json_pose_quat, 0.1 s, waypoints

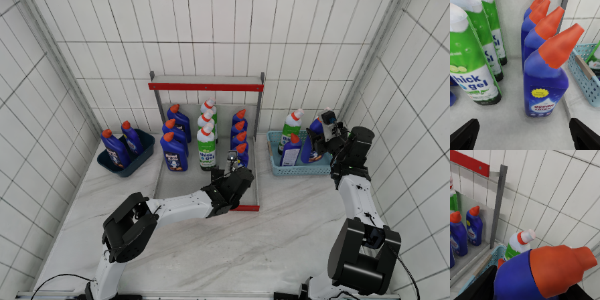R 485 -364 313, 95 28 -14, 31 -90 31, 61. L 420 -75 158, 92 -3 -38, -4 -100 -1, 92. Camera -116 -57 900, 65 1 -76, 1 -100 0
{"right": {"position": [0.485, -0.364, 0.313], "rotation": [0.009, 0.720, 0.226, 0.656], "gripper": 0.061}, "left": {"position": [0.420, -0.075, 0.158], "rotation": [0.008, 0.831, -0.020, 0.556], "gripper": 0.092}}

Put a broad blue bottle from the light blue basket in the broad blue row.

{"right": {"position": [0.465, -0.334, 0.323], "rotation": [-0.015, 0.706, 0.237, 0.667], "gripper": 0.021}, "left": {"position": [0.425, -0.045, 0.173], "rotation": [0.008, 0.821, 0.000, 0.570]}}
